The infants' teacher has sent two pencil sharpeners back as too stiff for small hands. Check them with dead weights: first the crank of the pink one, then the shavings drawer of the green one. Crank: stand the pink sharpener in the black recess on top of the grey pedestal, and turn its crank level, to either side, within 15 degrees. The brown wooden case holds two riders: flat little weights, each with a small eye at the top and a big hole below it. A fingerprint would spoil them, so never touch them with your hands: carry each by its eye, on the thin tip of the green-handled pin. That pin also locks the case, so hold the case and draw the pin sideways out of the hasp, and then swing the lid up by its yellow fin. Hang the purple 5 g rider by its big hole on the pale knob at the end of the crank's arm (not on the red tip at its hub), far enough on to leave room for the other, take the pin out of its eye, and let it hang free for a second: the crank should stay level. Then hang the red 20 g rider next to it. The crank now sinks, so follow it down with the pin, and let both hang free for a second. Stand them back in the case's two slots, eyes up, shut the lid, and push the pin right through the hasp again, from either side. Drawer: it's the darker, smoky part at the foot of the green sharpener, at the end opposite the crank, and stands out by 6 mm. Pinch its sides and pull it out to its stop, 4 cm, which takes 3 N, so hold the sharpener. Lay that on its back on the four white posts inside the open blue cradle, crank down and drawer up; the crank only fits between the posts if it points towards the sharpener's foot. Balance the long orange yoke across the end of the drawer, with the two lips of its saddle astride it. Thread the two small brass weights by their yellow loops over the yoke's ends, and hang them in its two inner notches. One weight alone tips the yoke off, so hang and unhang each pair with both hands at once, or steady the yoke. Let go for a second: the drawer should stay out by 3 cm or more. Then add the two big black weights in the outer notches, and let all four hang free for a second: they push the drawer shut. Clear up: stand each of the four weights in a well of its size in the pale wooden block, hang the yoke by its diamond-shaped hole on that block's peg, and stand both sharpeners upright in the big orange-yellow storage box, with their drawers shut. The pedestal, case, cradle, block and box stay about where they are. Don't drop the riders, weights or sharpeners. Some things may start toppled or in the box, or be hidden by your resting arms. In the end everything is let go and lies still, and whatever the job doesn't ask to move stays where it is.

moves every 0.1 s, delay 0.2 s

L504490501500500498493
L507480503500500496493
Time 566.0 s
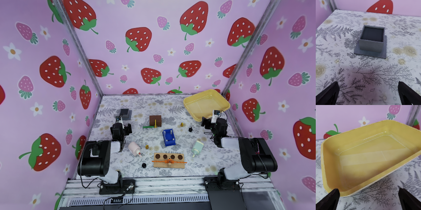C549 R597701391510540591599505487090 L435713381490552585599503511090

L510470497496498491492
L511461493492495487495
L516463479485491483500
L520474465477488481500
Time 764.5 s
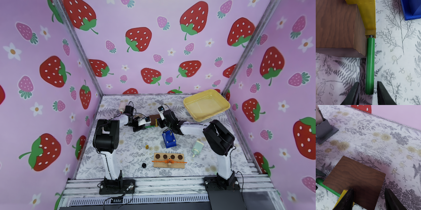C549 R505706397463560571587496549057 L472722382557580517510514402026

R511414488492510512505 L497478496
R514403489492514516500 L499480500502503499500
R520408486490517517500 L501479504504502498500
R528421483487520516500 L501479506505501498500
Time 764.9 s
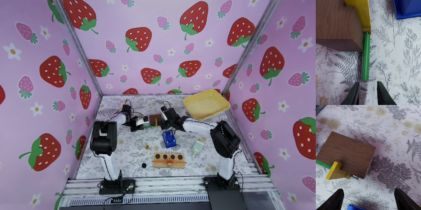C549 R514705388474578557590497544077 L470719379556581514509511401026

R533435480484521515500 L501480507505501498500
R533442478483521515500 L501479508505500497500
R532445478484521515500 L501479509505500497500
R530446478485520515500 L501481508505500497500
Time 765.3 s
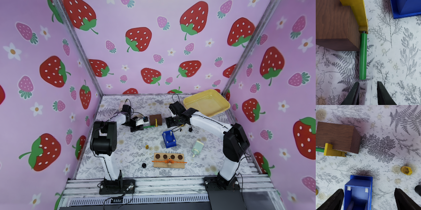C549 R528698377484591538597507525077 L470718378556582513508510401026

R528449479486520514500 L502487505503500498500
R527453480486520513500 L502495501
R528461480486520512500
R529469479485520511500
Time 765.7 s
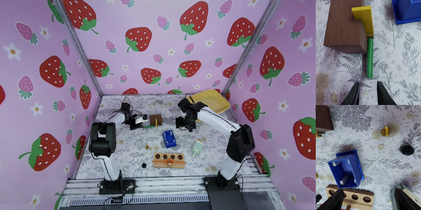C549 R544696365491599510600509499077 L470713381558580517508514401026

R529480478483520509500
R529491477480519507500
R528497478480518507500
R527502482481518506500
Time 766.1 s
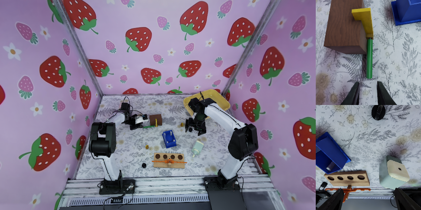C549 R558695352489597480596505473077 L470713381558580516508514401026

R521504489486516506500
R517506496491514506500
R509504503497510505500
R504501508502506504500
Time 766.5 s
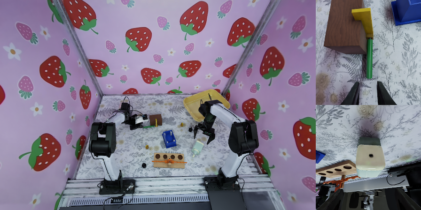C549 R570700340482585451588492454077 L470713381558580516508514401026

R498496512507502504500
R496492513510501504500
R496491514511500503500
R496491515511500503500
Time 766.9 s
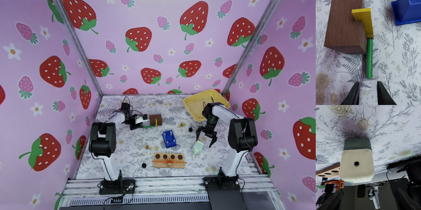C549 R573703337477579444584488448077 L470713381558580516508514401026

R496490515512500503500
R497490515512500503500
R497491515512499502500
R498492515511500502500
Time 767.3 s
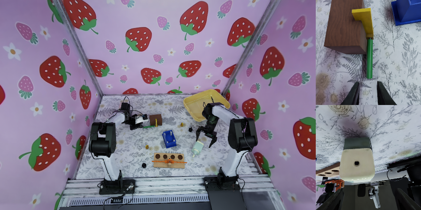C549 R572703337476579444584488448077 L470713381558580516508514401026

R498494513509500501500
R498498509506500501500
R499502506504500500500
R499503505
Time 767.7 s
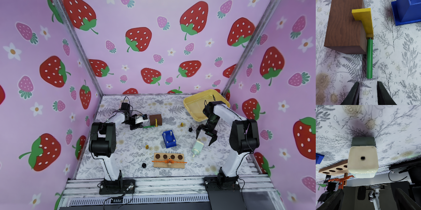C549 R572700340475582449585493447077 L470713381558580516508514401026

R500502503
hold
hold
hold
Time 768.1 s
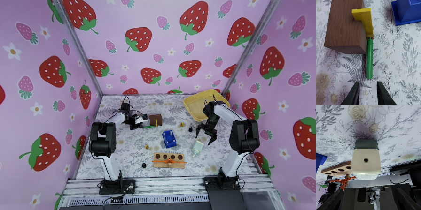C549 R572701341474584452585495447077 L470713381558580516508514401026

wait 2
R496504498500498500500
R492508498501497500500
R491517496
R489524493
R489529491
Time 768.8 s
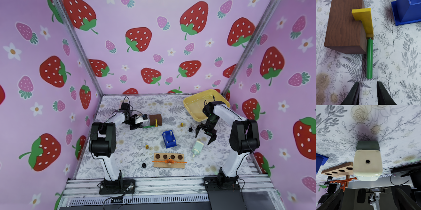C549 R571702342475584453585496448077 L470713381558580516508514401026

R488532492501500501500
R490529494501502502500
R492525497502503502500
R494518499501503501500
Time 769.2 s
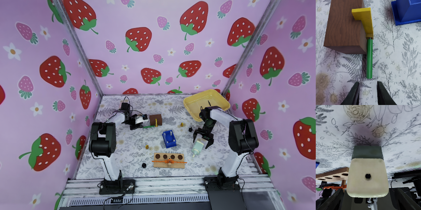C549 R569710337476584451586495450077 L470713381558580516508514401026

R495512498
R496507498
R497505497
R497503497498502500493
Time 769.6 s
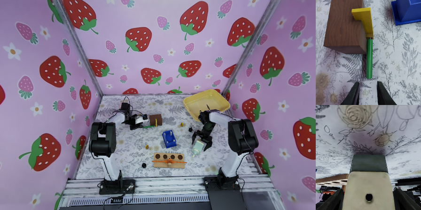C549 R568715337475584453586497448077 L470713381558580516508514401026

R497502497498502500493
R497502496498501500486
R497502496498501500486
R498502497498501500486
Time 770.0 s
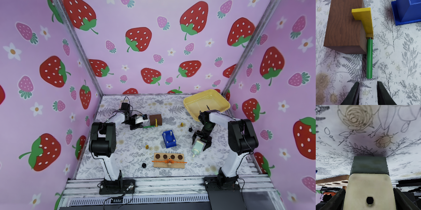C549 R567716337474585453585497448068 L470713381558580516508514401026

R499501498499500500486
R500501499499500500486
R500501499499500500493
R499501499499500500493
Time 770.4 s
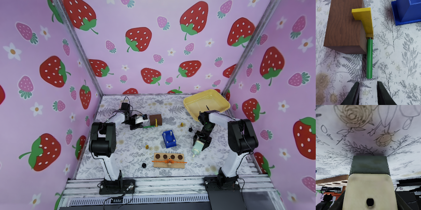C549 R567716336474584453585497447055 L470713381558580516508514401026

R500501499499500500493
hold
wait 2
R499489502502500500490 L508497495500502498540
R499477504504500501490 L516493489499504496540
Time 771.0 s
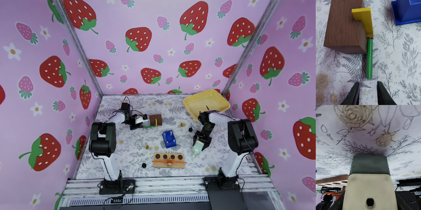C549 R567716336474584453585497447055 L470713381558580516508514401026

R499465503504499501490 L524481480497506491523
R500455503504499501490 L532469471496507486500
R500450502507496503490 L538453462494507481500
R500450499508493503490 L542441455493508477500
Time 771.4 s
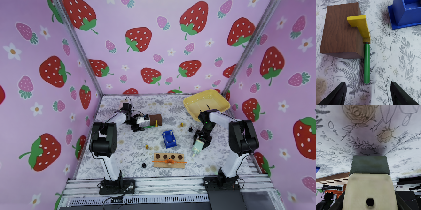C549 R567712338473585455585498447055 L474712379561578513506512401067

R496452499513487506490 L545435452492508474500
R493455501517482509490 L546435452491509473500
R489460504523477511490 L542439457492508475500
R485464508527474513490 L537441463493507476500
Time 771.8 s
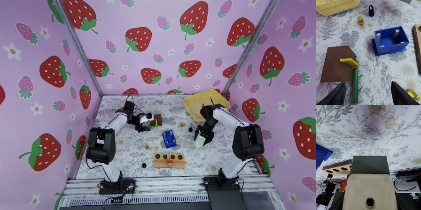C549 R565700340473588462588507453055 L486696370575565507501510401068

R480468511529472514490 L524453472494504481500
R476470516531472515490 L514463480495502485500
R474477517531472516490 L506478487497501490500
R473482516531471516490 L503487489498501493500
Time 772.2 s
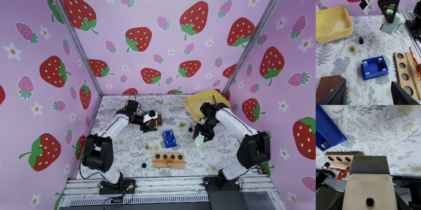C549 R561692340471592474595523478055 L497681362587550500497506400068

R471482517532471517490 L502492490499502495500
R470482518532471517490 L501492491500502496500
R468480522534471517490 L501492491501502497500
R467478524535471518490 L501493492501502497500
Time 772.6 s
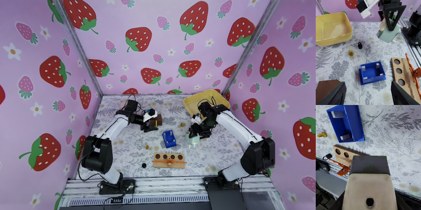C549 R554689343464593487592537511055 L498679361589546499497503400068

R466478524536470519490 L500494493
R465477524536470519490 L500496495
R464476524537470520490 L500498497
R463475524538470520490
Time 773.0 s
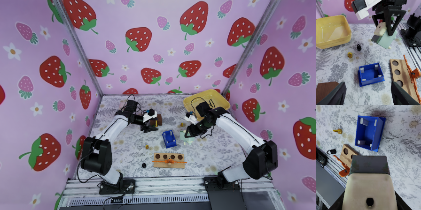C549 R545687347454589498580542543055 L499677360590543498496503400068

R462480524536470520490
R461486525534470520490
R461485525535470520490
R461484525535470520490
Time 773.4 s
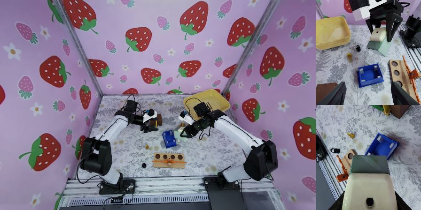C549 R536686351442581505558538572055 L499676359590543498496503400068

R462481523536470521490
R462478522536470522490
R465479520533473520490
R467480518530475519490
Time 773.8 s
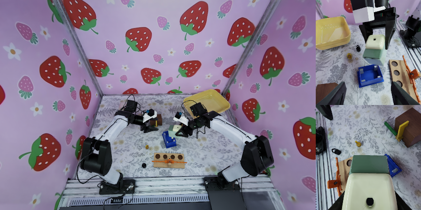C549 R527687356430571506532524592055 L499676359590543498496504400068

R474480514525481516490
R479480512521485514490
R485477511517490512490
R488478510513493510490
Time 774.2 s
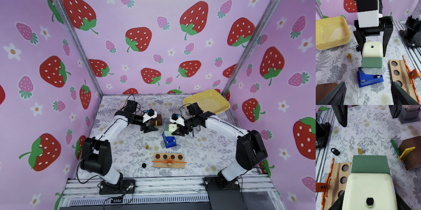C549 R519687358422562502511510599055 L499676359590543498496504400068

R490480509511495508490
R491480509510496508490
R491481509509496508490
R491481509509496508490
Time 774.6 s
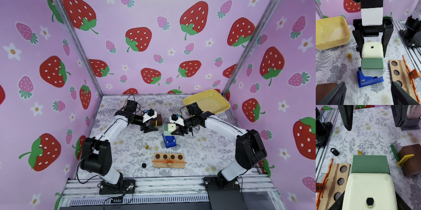C549 R518687359420560502506505600055 L499676359590543498496504400068

R492482508508497507490
R494485507506498505490
R497490505504499503490
R499496502
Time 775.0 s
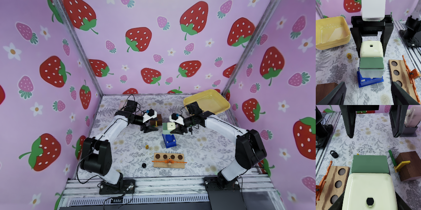C549 R516683360417556503503500600055 L499676359590543498496504400068

hold
hold
R501502500
R501502500
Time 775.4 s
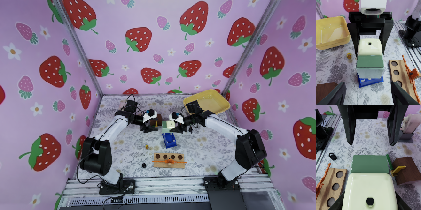C549 R515681361415553503502497600055 L499676359590543498496504400068

R501502500
hold
R501502500
R501502500
R501501500
hold
L502501501
L504501501500499501500
L509500501
L515500501500499500500
L520500502499498499500
L522500504499498498500
L522498505500497498500
L520496506501497498500
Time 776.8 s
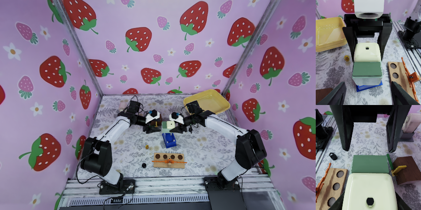C549 R515681361416554503502497600055 L504677358590542496494502400068

L515496506501497498500
L511495506501497498500
L506497507501497499500
L504498506
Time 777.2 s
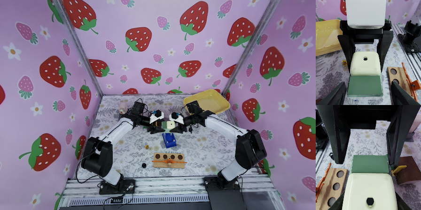C549 R515681361416554503502498600055 L509676357591541496494502400068

L502499505
L502499504
L502499504
L502499504
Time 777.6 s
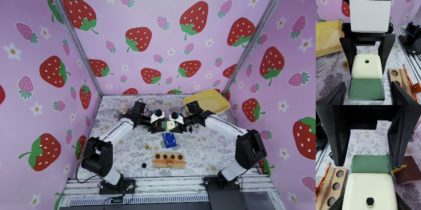C549 R516681361416554503502497600055 L510676358592540497495502400068

L502499503
L501500502
hold
hold
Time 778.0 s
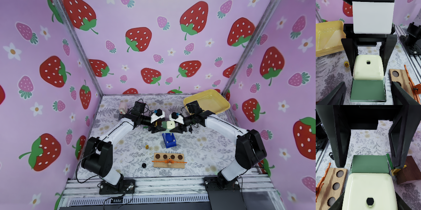C549 R516681361416554503502497600055 L511676358592540498496503400068

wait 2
L501500499499501501500
L502501499499501503500
L502501499
hold
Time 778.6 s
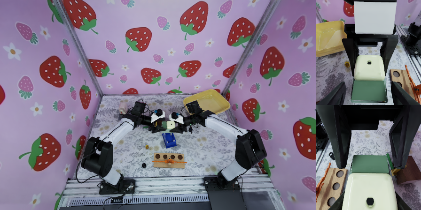C549 R516681361416554503502497600055 L511676358591541498497503400068

L501498503
L501497503
L501497503
L501498503
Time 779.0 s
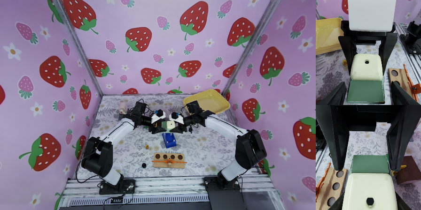C549 R516681361416554503502497600055 L511677358591542497497501400068

L500501502
L500503501
L500504501
L500503501
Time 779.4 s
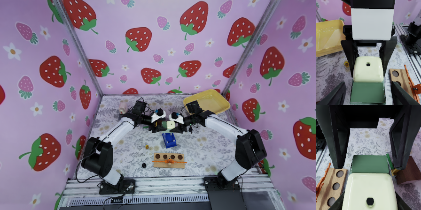C549 R516681361416554503502497600055 L511675358591542498496503400068

hold
hold
hold
L500499500500499499495
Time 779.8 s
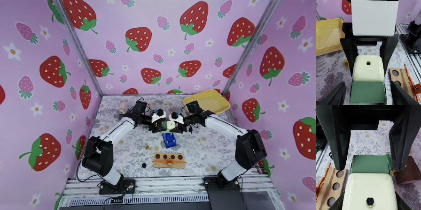C549 R516681361416554503502497600055 L511676358590543497496502400068

L500500500500499499495
L500500500500499499490
L500500500500500500490
L500501499499500500490
L499501499499500500490
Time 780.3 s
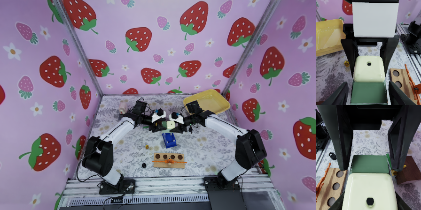C549 R516681361416554503502497600055 L511676359591542498496503400058

L499501499499500500490
L500501499499500500490
L500501498499500500492
L500501498499500500495
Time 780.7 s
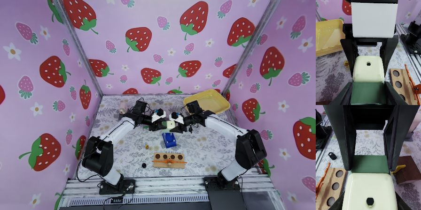C549 R516681361416554504502497600055 L511676359591542498496503400046

L499501499499500500495
R501504498 L499499499500500500505
R502507496498500499490 L500498498
R502512494 L500494498
